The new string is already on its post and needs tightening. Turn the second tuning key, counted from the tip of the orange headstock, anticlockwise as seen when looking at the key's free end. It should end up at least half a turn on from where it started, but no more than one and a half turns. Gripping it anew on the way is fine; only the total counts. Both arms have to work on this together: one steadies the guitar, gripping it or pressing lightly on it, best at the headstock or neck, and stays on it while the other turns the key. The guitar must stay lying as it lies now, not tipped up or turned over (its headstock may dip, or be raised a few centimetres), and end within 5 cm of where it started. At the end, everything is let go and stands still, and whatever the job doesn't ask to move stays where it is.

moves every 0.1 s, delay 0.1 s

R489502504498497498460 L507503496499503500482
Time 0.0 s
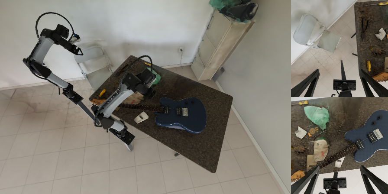C558 R504674364530587538582496443093 L354673469527587541585498447093

R478504508496495496460 L514505491499505501482
R465507510494492493460 L522509486498508501490
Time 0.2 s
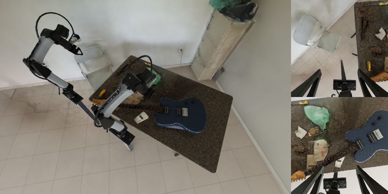C558 R502675364530587538584495445064 L355673469528587540584498446081

R460506508494492491468 L524511483498509501500
R461505505493493489478 L524510482499508501500
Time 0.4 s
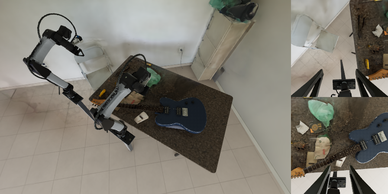C558 R495677367529588537588491452037 L359675466530588536581498441076

R478503502495498491493 L515505488500504501500
R479505501496498491500 L515504487501504501500
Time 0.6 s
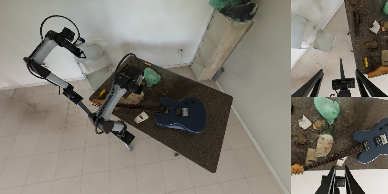C558 R488677370531587537590485460023 L363677463531589533577497436075

R476508500496497490500 L516506485501505501500
R465509503496493489500 L520509481500507501500
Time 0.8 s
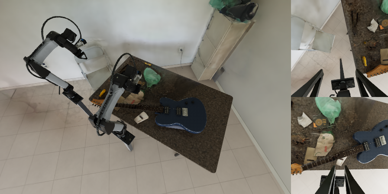C558 R484678370533587536591481463022 L366678461531590532575497434075

R465508503497493488500 L521509480500508501500
R468508503498494487500 L520508481500507501500
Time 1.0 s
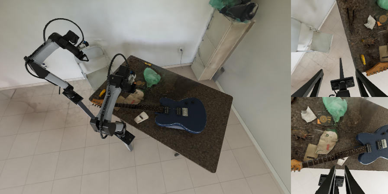C558 R477680372534587537593476472022 L370680457532590529571498429075

R469510503498495487500 L520508481500507501500
R482506500500499490500 L513505487500504500500
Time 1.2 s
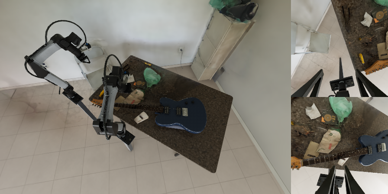C558 R469682373536586538593470479022 L374682454533591526567498425075

R483506500501499490500 L513506487500504500500
R479508500501498490500 L514508485500505501500
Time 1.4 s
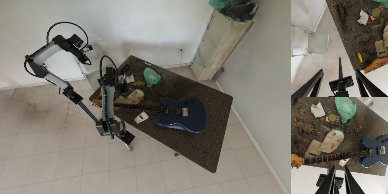C558 R464684374537584539593466484022 L377683451534591524563497423075

R468510502500493489500 L518511481500507501500
R478508502500496491500 L514508485500505501500
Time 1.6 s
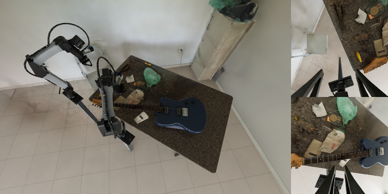C558 R459685374539583541592463489022 L380684448534591522560497420075

R481509500500497490500 L513508487501504501500
R478511499500496489500 L515509486501504501500
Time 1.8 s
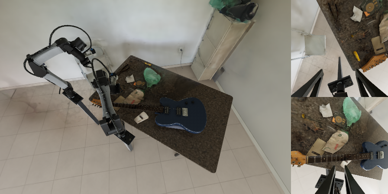C558 R454687375539581543591460494022 L382686445535592520557497418075

R468513499500493487500 L519512481500506501500
R479510499500496489500 L514510487500504501500
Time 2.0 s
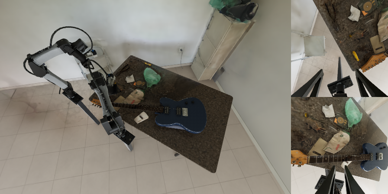C558 R448689376540580545590456499022 L385687442535592519553497415075

R481510497501497489500 L514511488500504501500
R479509495502496488500 L516512486500505502500
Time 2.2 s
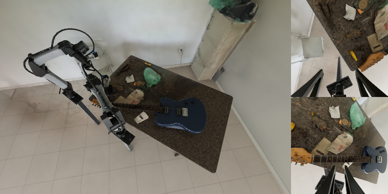C558 R442691376540579547588453503022 L387688439536592518550497413075

R470511494502492487500 L519514481500506502500
R480510495501495488500 L515512486500504502500
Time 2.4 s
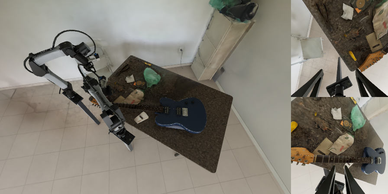C558 R437693376541577550586450507022 L390690436536592516546497411075

R483509493503495487500 L514512486500504501500
R480509492504494486500 L515512484500504501500
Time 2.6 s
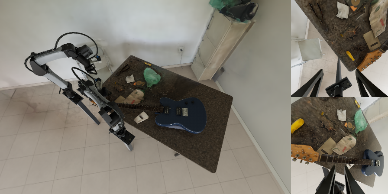C558 R431695375541575551583446512022 L393692433536592514543497410075

R472512490504491484500 L518514479500506502500
R484508493504495487500 L514511486500504502500
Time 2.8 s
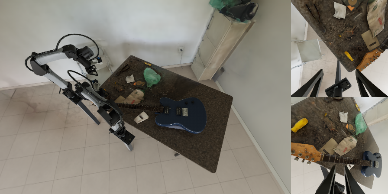C558 R426697374542573555580442516022 L395693429536592512539497408075

R486508492505495487500 L514512486500504502500
R484507491507493486500 L515513483500505501500
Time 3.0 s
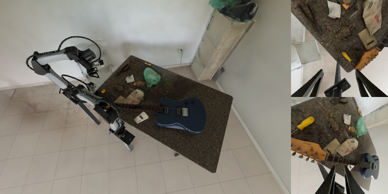C558 R420700373542570557577439519022 L398695426536593510536497407075

R477510489507491484500 L517515479501506501500
R475514488507490482500 L519517474500507502500
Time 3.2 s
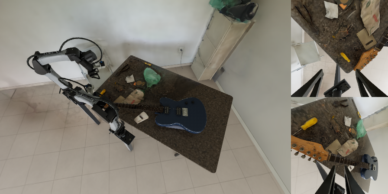C558 R416702371542567561573435521022 L400696423536593509532496405075

R477514488509490482500 L520518475501507501500
R481510490510490484500 L518516478501505501500
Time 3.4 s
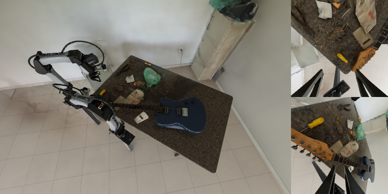C558 R410706369543563564567430524022 L404699418535593507527496404075

R481510490511489483500 L518516476501506501500
R480511491512488482500 L520517474501506500500
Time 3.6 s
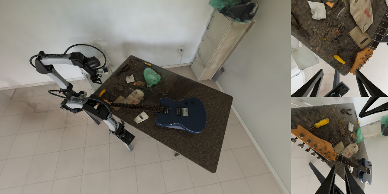C558 R405709367542559569561425526022 L406701414535593505523496403075

R484509493511490484500 L517515478501505500500
R483511494512489483500 L518516476501506500500
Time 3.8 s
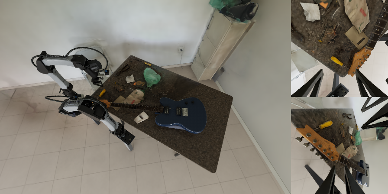C558 R400713365542553574555421527022 L409704409535594503518496402075

R482511496513488483500 L519517474501506500500
R485508497512489484500 L516516477501505500500
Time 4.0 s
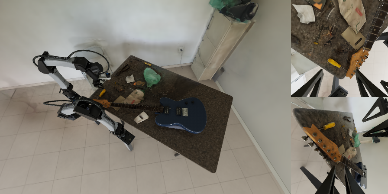C558 R397716363541548578549416526022 L412706405535594502514496401075

R484511499512488483500 L517516475501506500500
R482512501513487483500 L518516474501506499500
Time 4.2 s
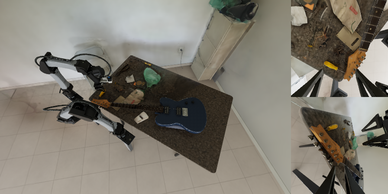C558 R394720362540542582541412525022 L415709400535594500509496401075

R483509502512488485500 L516514477501505499500
R483513505512487484500 L517515473501506499500
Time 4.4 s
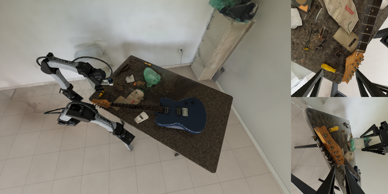C558 R392724362539535585533408523022 L417711396534594498505496400075

R482514508512487484500 L517514472501506498500
R483512508511488485500 L516512475501506498500
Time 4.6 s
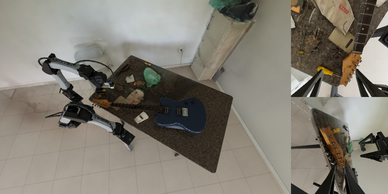C558 R390727362537529588525406521022 L419714391534594497501496400075

R485514509510489485500 L515511476501505498500
R488511509508489487500 L515508480501504498500
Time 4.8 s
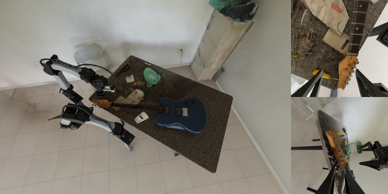C558 R388732363535523591518403518022 L420717386534594496497497400075

R489510509508489487500 L515507481501504497500
R491509509507491487500 L514505483501503497500
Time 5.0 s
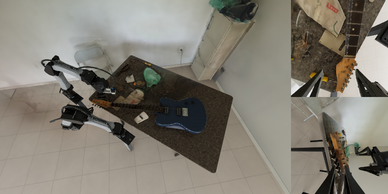C558 R386735364532519593513402515022 L422719383533594495494497400075

R492507507506492487500 L511503487501502497500
R494505507505493489500 L510502490
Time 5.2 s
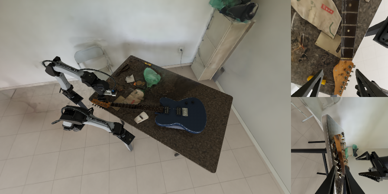C558 R385738365530515594509401513022 L423720380534594494491497400075

R496501506504494490500 L509501491501501498500
R497500507503495490500 L509501492
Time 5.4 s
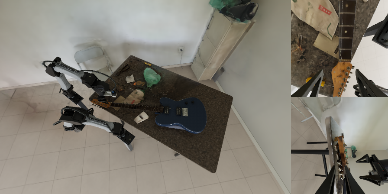C558 R384739366528513595506401512022 L423721379534594494490497401075

R498502506503495490500 L509501492501501498500
R498504506503495490500 L508501493
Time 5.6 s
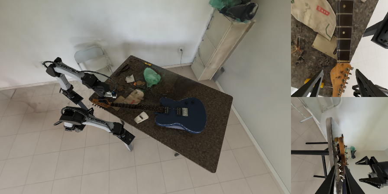C558 R384740366527511596504401511022 L424722377534594493489497401075

R498504506502495490500 L508501493501501498500
R498502505502496491500 L507500495
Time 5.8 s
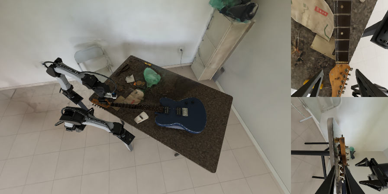C558 R384741367526510596502401510022 L424722376534594493488497401075

R498499504502497492500 L506499497
R499498503501497492500 L506498499
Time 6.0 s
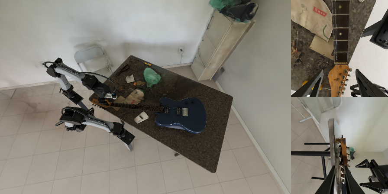C558 R384742367526510596502400509022 L424723375535594493488497401075

R499496502501497492500 L505498499
R500495502501497492500 L505498499
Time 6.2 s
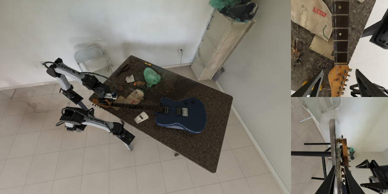C558 R384743367525509596502400509022 L425723375535593493488497401075

R500495502501497492500 L505498500
R501495502501498492500 L504499500
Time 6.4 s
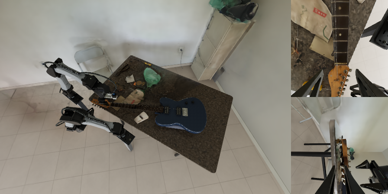C558 R383742367525509597501400509022 L425722375535593493488497401075

R502497501500499493500 L502500500
R502498501500499495500
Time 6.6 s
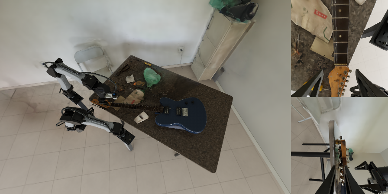C558 R383742368524507597498400508022 L426722375536593493488498401075

hold
hold
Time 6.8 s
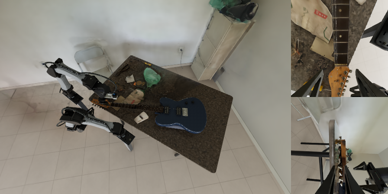C558 R383741368523507597495400508022 L426722375536593494488498401075

hold
hold
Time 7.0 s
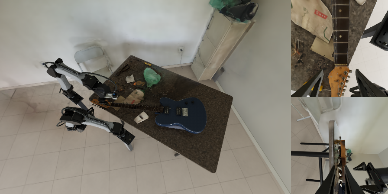C558 R383741368523506597495400508022 L426722375536593494488498401075

hold
R503501504498502495500 L503505499
R505502508497504491500 L506511498
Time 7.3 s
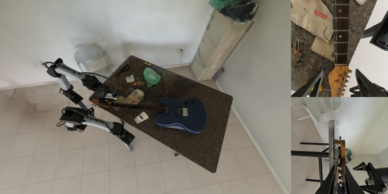C558 R383741368523506597494401508022 L426722375536593494488498401075

R506503510497504490500 L507515497
R505503509497504490500 L508517496
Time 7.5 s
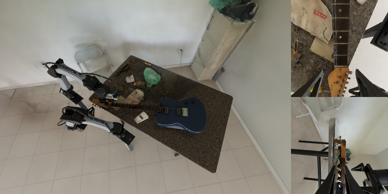C558 R384741369525507597490401509022 L427724375536593494488498401075

R503503507497503493500 L507515496
R501503506498503496500 L506515497
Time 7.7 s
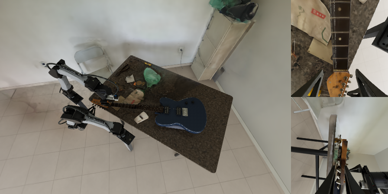C558 R385741371528506596485402511022 L428726374536593494488498401075

R500502504 L503511499
R499502504 L502511500
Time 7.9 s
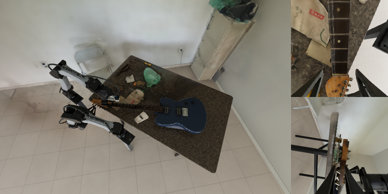C558 R386741372529507595482402512022 L429728374536593494488498401075

R500503504500502500500 L500511500
R500503505500503501500 L499513501
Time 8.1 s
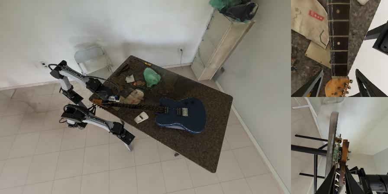C558 R386741373530507595482402512022 L430729373537593493488498401075

R500503506500503501500 L498514501501500502481
R501502506500503502500 L498515502501500502481
